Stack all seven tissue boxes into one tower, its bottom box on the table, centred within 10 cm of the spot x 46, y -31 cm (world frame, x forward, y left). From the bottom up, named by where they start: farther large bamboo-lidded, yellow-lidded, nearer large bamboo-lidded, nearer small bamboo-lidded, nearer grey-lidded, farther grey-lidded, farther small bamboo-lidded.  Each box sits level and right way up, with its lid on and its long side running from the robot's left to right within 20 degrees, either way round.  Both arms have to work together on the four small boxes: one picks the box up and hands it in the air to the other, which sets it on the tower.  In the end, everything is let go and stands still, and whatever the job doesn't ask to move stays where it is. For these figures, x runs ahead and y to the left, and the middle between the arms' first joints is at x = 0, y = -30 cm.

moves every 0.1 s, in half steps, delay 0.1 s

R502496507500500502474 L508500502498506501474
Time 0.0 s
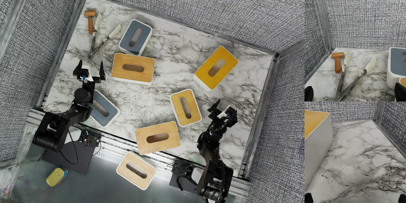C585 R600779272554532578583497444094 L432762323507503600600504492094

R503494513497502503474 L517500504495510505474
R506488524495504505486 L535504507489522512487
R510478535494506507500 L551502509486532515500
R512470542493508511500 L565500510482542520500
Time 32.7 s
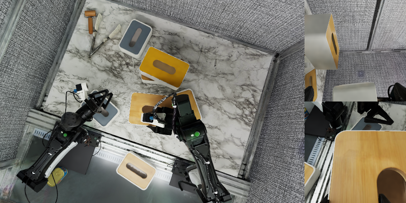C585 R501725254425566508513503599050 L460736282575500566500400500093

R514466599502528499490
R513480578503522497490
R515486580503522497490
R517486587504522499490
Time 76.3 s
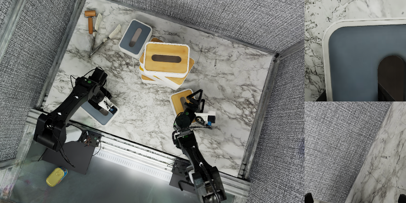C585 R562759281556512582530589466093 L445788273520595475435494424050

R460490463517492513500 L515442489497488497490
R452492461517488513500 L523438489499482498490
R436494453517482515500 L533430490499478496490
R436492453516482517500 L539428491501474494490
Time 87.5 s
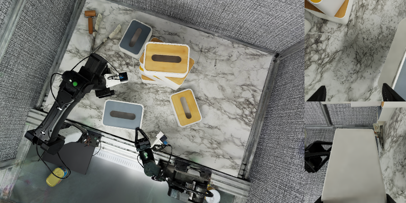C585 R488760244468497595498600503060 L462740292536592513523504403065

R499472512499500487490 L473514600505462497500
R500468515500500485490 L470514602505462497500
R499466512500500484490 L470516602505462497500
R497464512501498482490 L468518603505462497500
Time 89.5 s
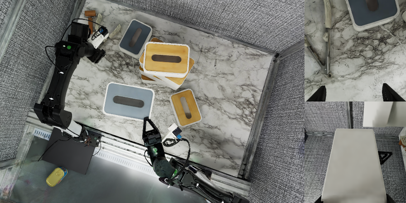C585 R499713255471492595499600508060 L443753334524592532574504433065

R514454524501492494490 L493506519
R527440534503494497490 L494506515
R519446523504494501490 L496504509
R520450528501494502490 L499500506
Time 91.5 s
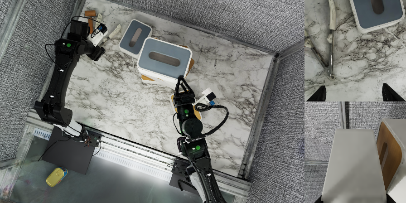C585 R530701289483503599502600498060 L442753337523592533576504435065

R507484520505500503490
R507486520
R507484520505500503490
R508480518505500503490
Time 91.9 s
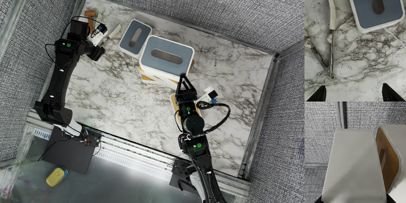C585 R532702292485504599502600496060 L442754337523592533576504435065

R503478513507498504490
R499478510508498502490
R498480508508496502490
R496480507508498502490
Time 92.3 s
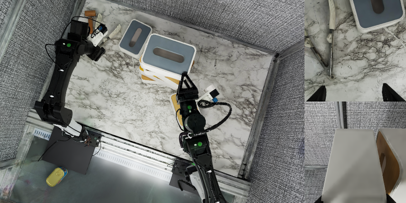C585 R533702293485504599502600496060 L442754337523592532576504435065

R496482507508498502490
R498480508508498502490
R499480506508498502490
R499480504508498502490
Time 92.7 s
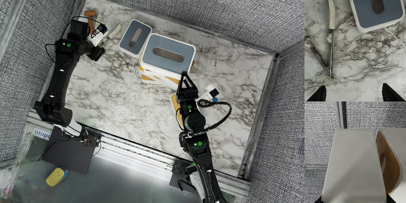C585 R532702293485504599502600496060 L442754337523592532576504435065

R500482502506498501490
R500488500
R500496500
hold
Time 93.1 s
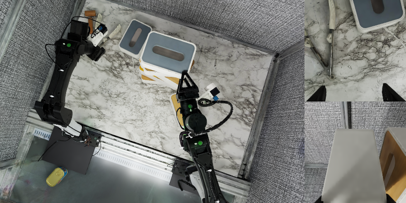C585 R532699294484501599501600499060 L442754337523592532576504435065

R500506500
R500506500
R500506500
R500506500
R500506500
R500506500
R500506500
R500506500
R500518498
R501528496498502501490
R501540496
R501544494
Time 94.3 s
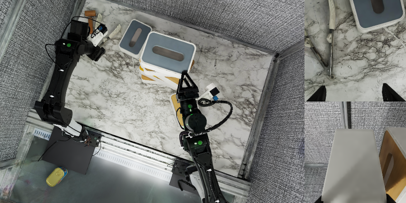C585 R532701294484502599501600499060 L442754337523592532576504435065

R502534492
R502522490
R502516490
R502518490
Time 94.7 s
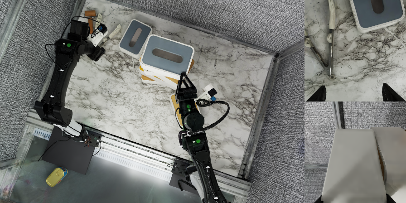C585 R532707294484502599500600498060 L442754337523592532576504435065

R502516492
R502512492
R502512492498500500535
R502512492498500500535
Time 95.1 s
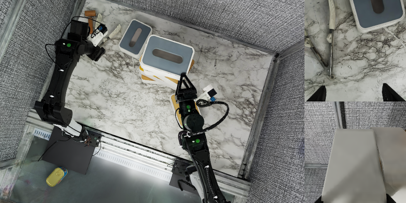C585 R532707294484500599499600500069 L442754337523592532576504435065

R502516492496500499524
R501528494492500498500
R500534498490502498500
R500532500490500498500
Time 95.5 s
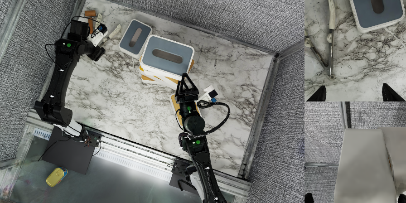C585 R533706293484497599498600503093 L442754337523592532576504435065

R500522502492500498500
R500510492494500499500 L508504510502498499500
R502500484 L515508520502496499500
R503498472 L528514538505490495500
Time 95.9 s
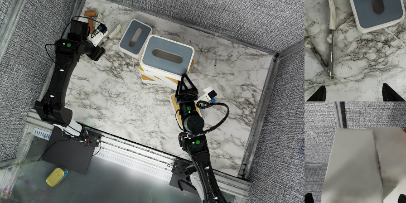C585 R533708292484500599499600500093 L442754337523592533576504435065

R505496464 L539518551506486493500
R507504456 L552518563510484492500
R507506454 L562512571513484491500
R505508464 L552502563514488493500
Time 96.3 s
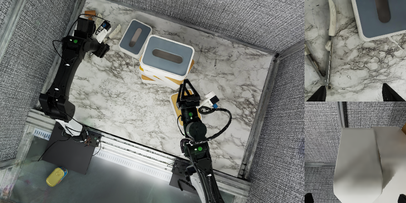C585 R534707286484499599499600501093 L446761343523592533579502439065

R495512455498494500500 L552502563515486491500
R485518447500486498500 L552506565515486491500
R482520450502484499500 L549504560514486493500
R473532458504476499500 L557510562513486491500
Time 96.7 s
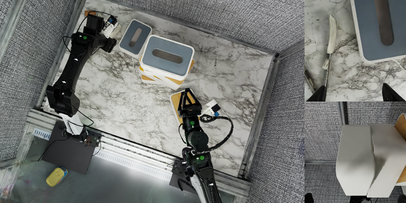C585 R535708278482499598499600501093 L454765352523590537582502444065

R465550466504470499500 L559514562513486491500
R465552477504470499500 L553506559515486491500
R464552481508468500500 L554510557515486491500
R468544481512466501500 L556512557515486491500
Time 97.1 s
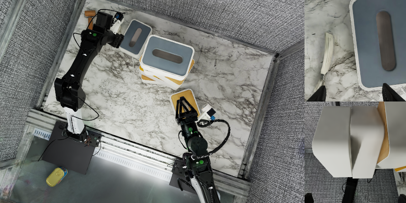C585 R531719273470501595499600499093 L461771359524588540585501448065

R469540482515468500500 L554508557515488491500
R471540482510470501500 L549508550515488491500
R475532485510474501500 L542506539512490493500
R480532489508478500500 L536498536512492493500
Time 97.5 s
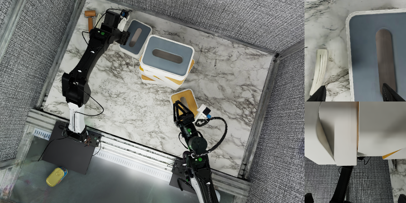C585 R528730270458501591500600499093 L467777365524587544588500452065

R484530492506482500500 L534492536512492493500
R487516495506486500500 L528490528512494495500
R491508496506490500500 L525490523509496496500
R495506497504494499500 L524490518509496498500
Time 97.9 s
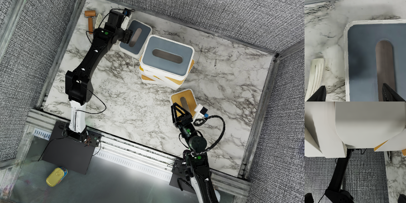C585 R527737269451501587500600498093 L470779368524585546589499454065

R497512497 L522490518507498498500
R498514500502496500500 L523492516507498498500
R500514502500496500500 L521490516507498498500
R500512502 L521490514507498498500
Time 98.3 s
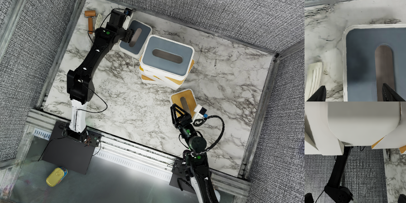C585 R527740268450502586500600498093 L472780370524585547589499455065

R500510500 L521490514507498498500
R498508500502496500500 L521490514507498498500
R500504502 L517488513507498498500
L516486510507498498500
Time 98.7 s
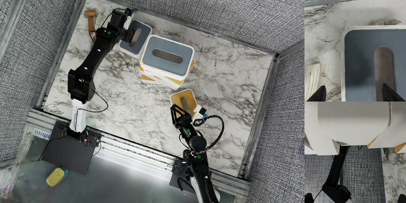C585 R527742268449503586500600497093 L473781370524585547589499455065

R498496501 L516484510507500498500
R498496501 L516484510507500498500
L514484510507500498500
L512486509507500498500
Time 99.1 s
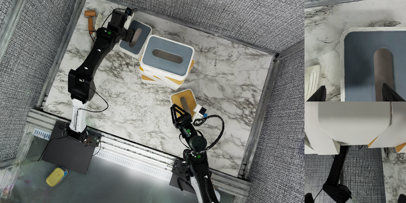C585 R527742268448502585500600497093 L473781371525584548589499455065

L509492506
L503496503
hold
hold
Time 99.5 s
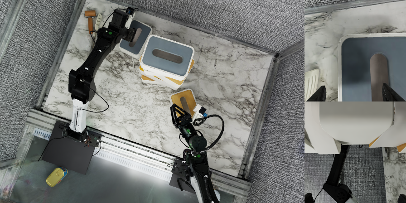C585 R526742268448501585500600498093 L475780371525583550589499455065

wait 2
L500514500498500500500
L502528500497500497500
L502544500
L500560498494500499500
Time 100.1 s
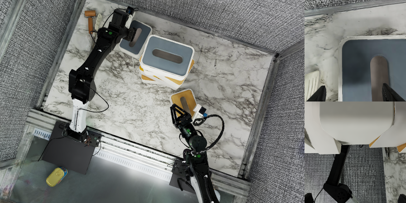C585 R526742268448501585500600498093 L475780372526582551590499456065

L500570494494500499500
L498570493494500499500
L498558493
L501546496
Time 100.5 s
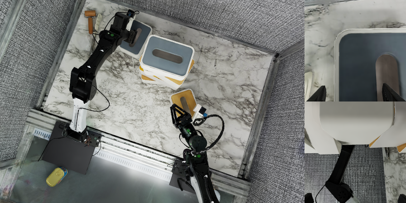C585 R526742268448501585500600498093 L475788372525583550590499456065

L501532496
L499524496
L500520494
L498520491
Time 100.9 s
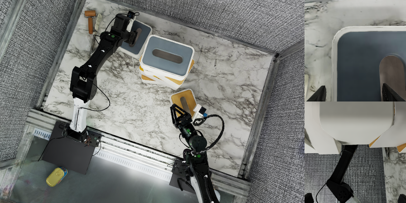C585 R526742268448501585500600498093 L475790373526582551590499456065

L499520489494502500500
L497522489494502500500
L499520489494502500467
L498516491496502501467
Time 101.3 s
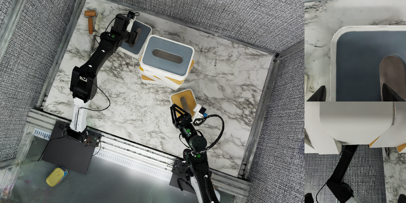C585 R526742268448501585500600498093 L475791372526582550590498456058

L499508496498500501482
L499508496498500501483
L497508495498500501483
R496502499 L497488497
R495502497498498500500 L497468495
R489502495 L497444495
R487502495498496500500 L497422497
